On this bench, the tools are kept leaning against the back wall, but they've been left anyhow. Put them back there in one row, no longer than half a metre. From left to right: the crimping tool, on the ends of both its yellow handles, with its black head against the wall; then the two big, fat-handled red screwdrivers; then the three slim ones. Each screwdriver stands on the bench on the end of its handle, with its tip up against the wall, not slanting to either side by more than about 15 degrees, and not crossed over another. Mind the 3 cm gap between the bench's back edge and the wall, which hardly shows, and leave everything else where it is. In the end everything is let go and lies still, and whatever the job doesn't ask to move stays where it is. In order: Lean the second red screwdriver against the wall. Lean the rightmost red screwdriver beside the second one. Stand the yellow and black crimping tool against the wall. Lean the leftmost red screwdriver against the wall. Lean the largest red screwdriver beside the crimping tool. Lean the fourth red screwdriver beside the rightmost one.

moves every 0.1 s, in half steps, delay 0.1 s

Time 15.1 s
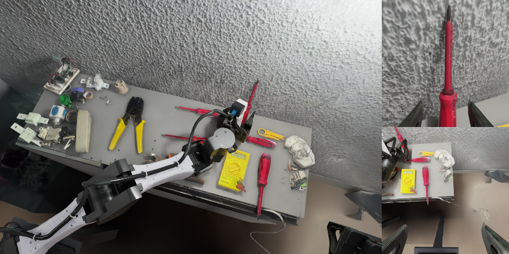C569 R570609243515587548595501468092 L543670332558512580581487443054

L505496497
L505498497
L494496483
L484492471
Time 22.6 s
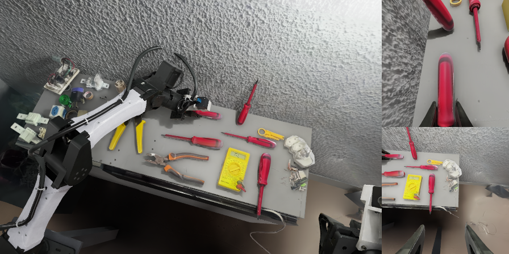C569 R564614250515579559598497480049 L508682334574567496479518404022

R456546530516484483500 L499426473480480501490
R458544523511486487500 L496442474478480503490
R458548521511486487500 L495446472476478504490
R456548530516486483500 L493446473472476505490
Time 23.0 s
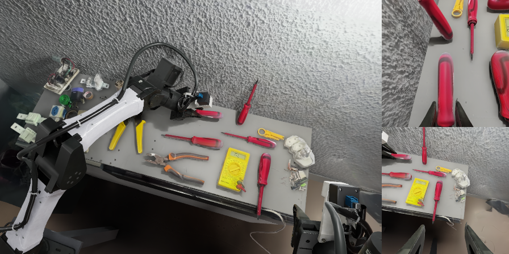C569 R556620255514572568599490490049 L507677331573568496487508401021

R462546522511488487500 L494444475476478504490
R467544517509490485500 L496438474474476504490
R470538520511488485500 L495436470470472505490
R464542521512486483500 L494436468467470506490
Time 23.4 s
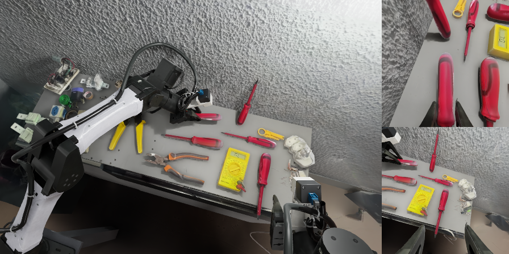C569 R548626261512563577599484498049 L506676328570571493498492400021

R465544523512484483500 L497434470464468505490
R463546524512484481500 L495434470462468505490
R463546524512484481500 L498430474462468505490
R463546524510484481500 L500424477464468503490
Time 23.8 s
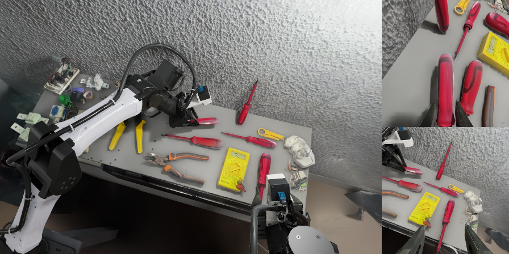C569 R541632266508554584597477506049 L503674322565575487515470406021

R463550524509484479500 L507416480467468500490
R463554524509484479500 L506420476465470501490
R463556524509484479500 L506418474463470501490
R465556523507484478500 L508418475465470499490
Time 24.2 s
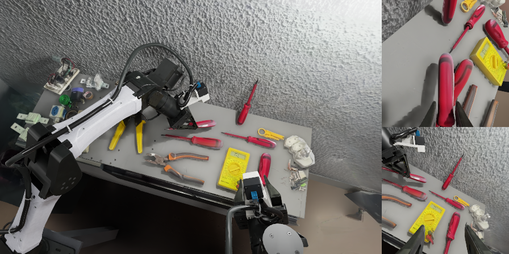C569 R534636272503543590594468512049 L502671319562576481533453418021

R463556524507484478500 L506424474463470499490
R463552524509482477500 L503430470461472500490
R463552524509482477500 L505426472461472500490
R462554522507482478500 L506426474461472500490
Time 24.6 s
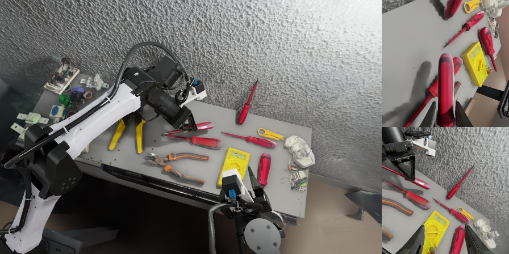C569 R527642278498534594589459517049 L501668315561575475548439437021

R460554522507480478500 L506430474461470500490
R460552522509480479500 L503436472459470502490
R460552522509480479500 L499438469458470504490
R458554521507478478500 L499436471457470502490
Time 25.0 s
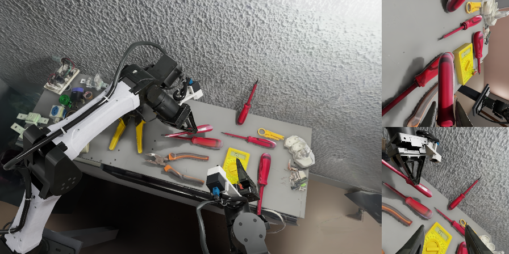C569 R522647284493525597584449519049 L500665311562572468559431460021

R456552521507476478500 L501432473459470502490
R458546521509476479500 L499430469459472502490
R459542518508478482500 L495430472463474501490
R467532515506482484500 L494436475469478500490
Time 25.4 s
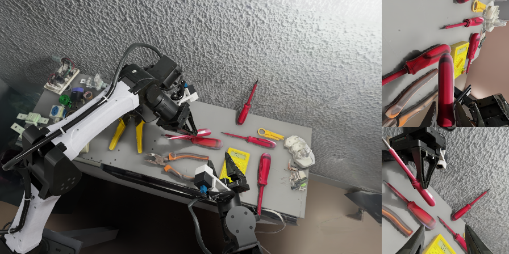C569 R516653289485519597577440523049 L500662308564567463567428484021

R470520514505484486500 L492442475471480501490
R473508517508486490500 L494446477471482501490
R474502519510486491500 L495448479473482501490
R475502517508488492500 L493448479479486499490
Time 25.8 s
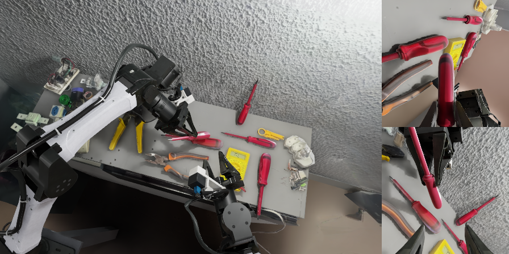C569 R513657290480517597572435526049 L500659305565564459570429502021

R481502515505490495500 L493448479477486500490
R484498517505494497500 L493444481477484500490
R484494518505494497500 L493446479475482500490
R487496514 L493450481481486499490
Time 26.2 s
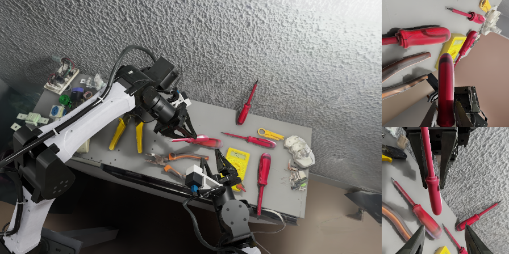C569 R512658292478516596569433527049 L499658303566561456572433516021

R488496509 L497452486489492497490
R489498507 L498456490494496493490
R491498506 L496458493498498492490
R491498506 L496460493500498494490
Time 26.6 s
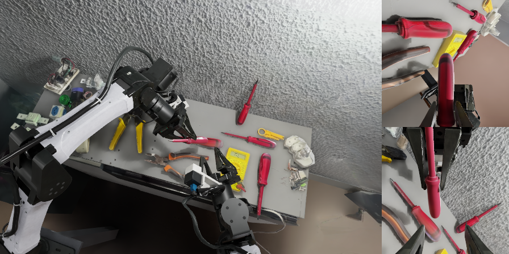C569 R511658293477515596568432527049 L499657301567559455572435523021

R491498506 L496460493500500494490
R493498504 L497462497502500493490
R492498502 L497476497
R494498501 L498490499
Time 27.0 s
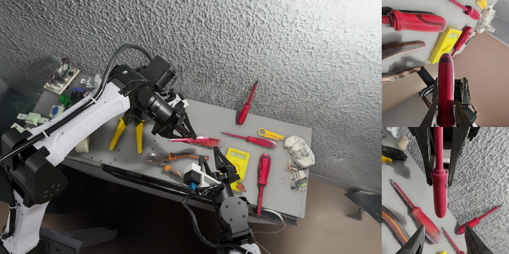C569 R511658293476515596568432528049 L499652301569557456571433523021

hold
L498506500
L498506500
L498506500
L498506500
L498506500
L499504502
L499504502
L499504502
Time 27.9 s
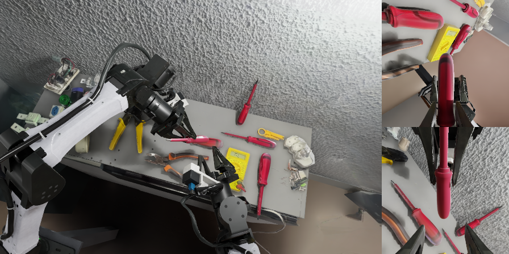C569 R510657294476515596568432528049 L499651300569557456570433523021

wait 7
R494502516496504501500
R487504530494506501500
R490506527494506501500
R496508526494506501500
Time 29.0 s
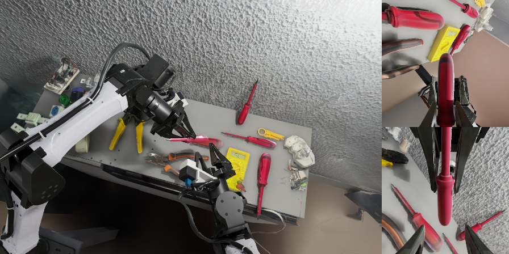C569 R508657297475515596567432529049 L499651300569557456570433524021

R500510525495506503500
R498510525495506503500
R499510521495506503500
R500510516495506503500
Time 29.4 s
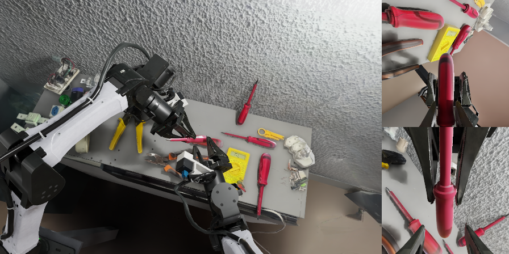C569 R506657301476516596568432529049 L499651300569557456570433524021

R501508514497506503500
R502510516496504501500
R502510516496504501500
R501510514496504501500
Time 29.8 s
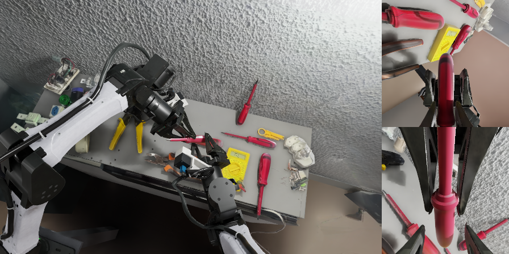C569 R505658304476516596568432528049 L499651300569557456570433524021

R504508509496504501500
R505510505496504501500
R506508500496504501500
R506508500496504501500
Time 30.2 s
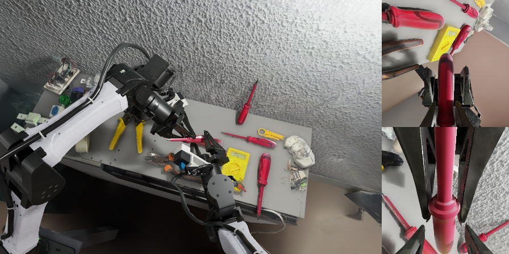C569 R505658305477516596568432528049 L499651300569557456570433524021

R506508500496504501500
R506508500496504501500
R506506500497504503460
R504504501499502502460
R502502500499502502474
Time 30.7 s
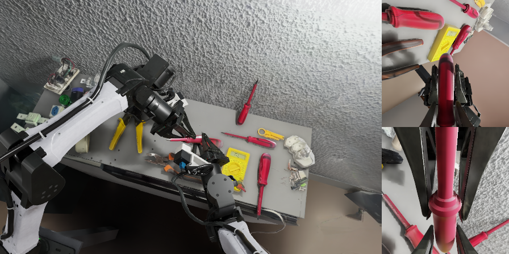C569 R505659305478517596568433528025 L499651300569557456570433524021

R502502500499502502478
R502502500499502502478
R502502500499502502478
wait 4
L502500500500500500534
L502500500500500500534
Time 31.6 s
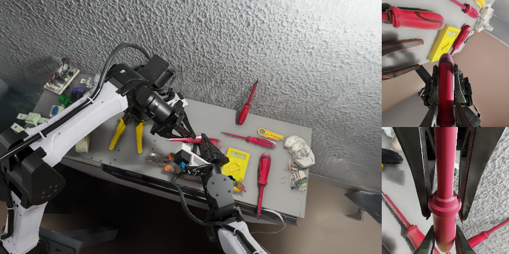C569 R505659305478518596569433528023 L499652300569557456570433524025

L500500500500500500525
hold
R498498499503496495490
R498498499503496495490
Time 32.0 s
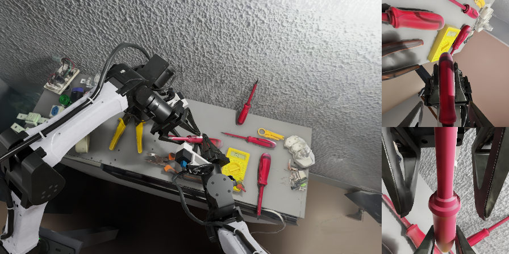C569 R506659305479518596571435527023 L499652300569557456570433524054

R498498499503496495490 L491494513
R498498500501496496490 L482490525
L466486544507500502500
L454482557516500504500
R506502509498508507490 L444494557528502514500
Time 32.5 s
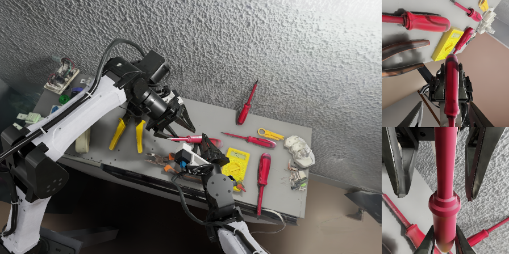C569 R506659305479518596569434528023 L494651304568558455572436526054

R517506520493518514490 L439510554538504519500
R526510531487528524490 L434526550542506527500
R536510538486536528490 L427530545541508533500
R532502529492532525490 L442518531531506525500
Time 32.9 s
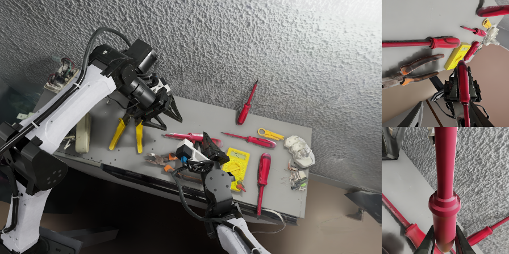C569 R507661308484522596574438527023 L485654313561571465579440517054

R534502531492534527490 L446512530529506524533
R537506534491538529490 L445508528526506522533
R541508539488542534490 L442506531529506524515
R545506540488544536490 L436506533529506526500
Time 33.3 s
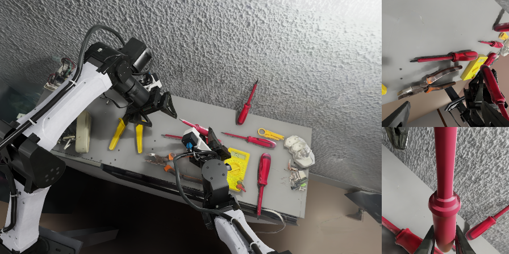C569 R511664312495528596583448519023 L477660318550582472586450508087

R545504540491546537490 L436502534529506526500
R545502540493546537490 L437496538531506525500
R549504539493548537490 L440494542533506525500
R551504539493550537490 L440494540533506527500
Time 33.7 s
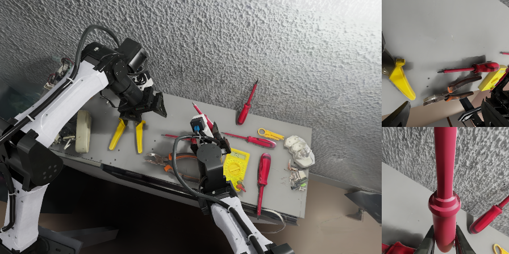C569 R515667318508537592592462507023 L468666323538590479592461501087

R550504537493550537490 L440492540533506527500
R549504537495550536490 L440490540532506527500
R547504538497550536490 L440488542532506527500
R546506536496550534490 L442488541532506527500
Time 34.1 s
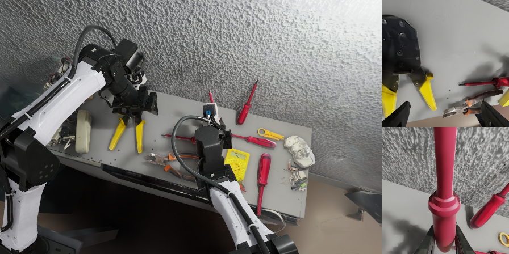C569 R520670323521548585596476490023 L460670328525596489596474495087

R543508532496550534490 L446490538530508528500
R541508533496550534490 L447488536530508530500
R535514532502540526490 L456484532527506526500
R529516532507528519490 L463480526524504521500
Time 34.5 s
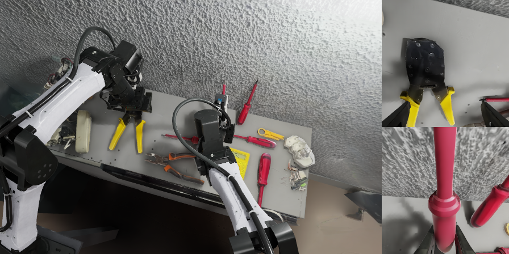C569 R525673328530558576595488472023 L454675333513599499599487489087

R524522523504520509490 L472474521521502517500
R523520517501516506490 L477470516520502514500
R517512512503512503490 L483466515517502510500
R517506512502510501490 L488466509514502507500
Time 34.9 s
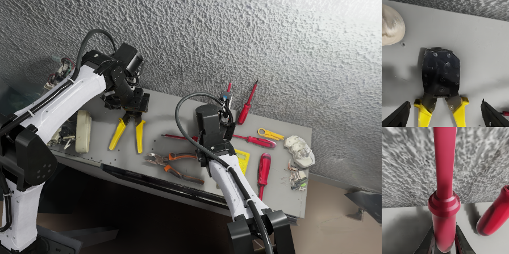C569 R526678332531560574594493465023 L450677336504600505599496487087

R518504514504510501490 L494466510514502505500
R518506514504510501490 L496470507513502503500
R518510514504508501490 L496470507511502503500
R518506514504508501490 L495468505511502501500
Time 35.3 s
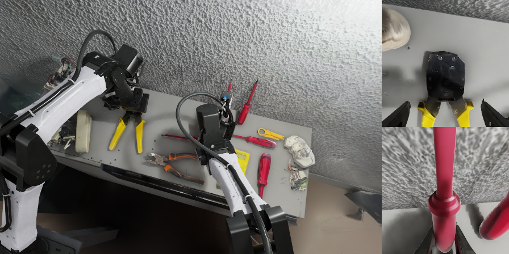C569 R527680333532560573593494465023 L449679337502600507599499486087

R516500513504508501490 L497466505511502501500
R514498507502508500490 L499466504511500501500
R512498505502506500490 L499462504511500501500
R512498505502506500490 L500460506510500500500
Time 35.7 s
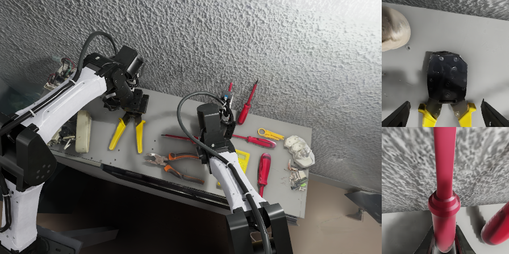C569 R527681334532560574593494464023 L448679337501600507599500486087

R513498503502506500490 L499460504510500500500
R513498503502506500490 L501466504508500500500
R511498501502506500490 L500478502
R506498500 L500494500
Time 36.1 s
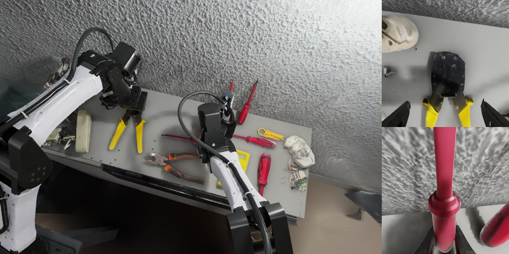C569 R528680334533559573593494463023 L448675338502599511599500486087

hold
hold
hold
hold
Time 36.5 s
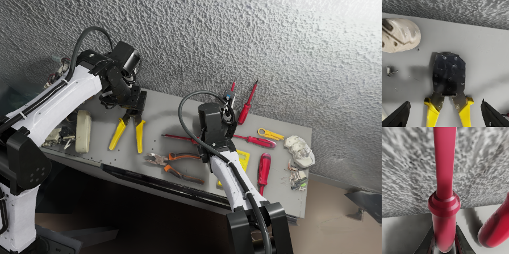C569 R529680334535559573592494461023 L448674338501599512599501486087

hold
hold
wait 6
R498500500500500500532 L502518501
R498500500500500500532 L505534503
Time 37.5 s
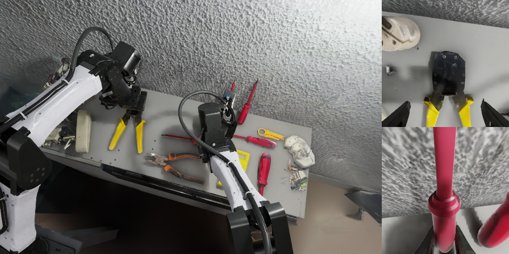C569 R529680334535559573592494461026 L448674337501599511599501486087

R498500500500500500523 L504536501
L498548490
L497554488494500501500
L495556489492500502500
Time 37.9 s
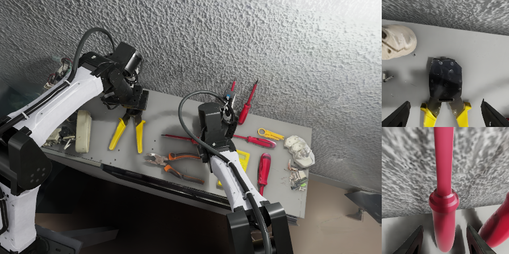C569 R529680335535559573592495461053 L449676339503599514599499485087

L495552487492500502500
L495546489492500502500
L495550487490500502500
L495550489492500502500
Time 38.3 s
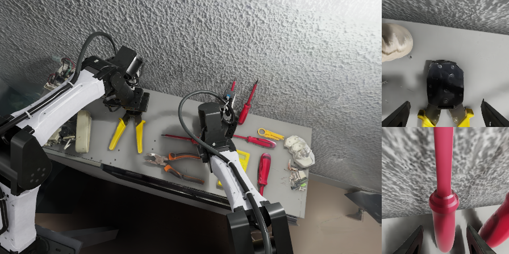C569 R529680335535558573592495461053 L449679339503599515599499485087

L495556487493500504500
L492556485491500504500
L492550485489500505500
L492544485491500504500
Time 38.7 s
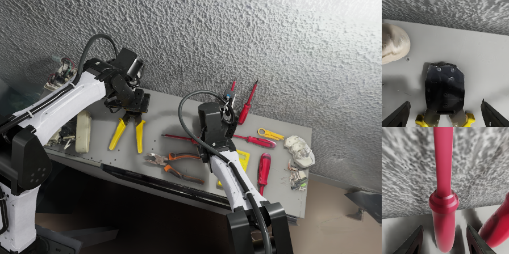C569 R529680335535558573592495461053 L449681340503599515599499485087

L495542487491500504500
L495538487490500502500
L495538487492500502500
L495538487492500502500
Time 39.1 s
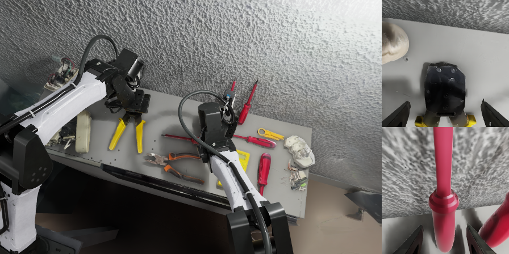C569 R529680335535559573592495461053 L449682339503599515599499485087

L495532487493500504460
L496522493494500501460
L497508497498498500460
L497506497498500500460
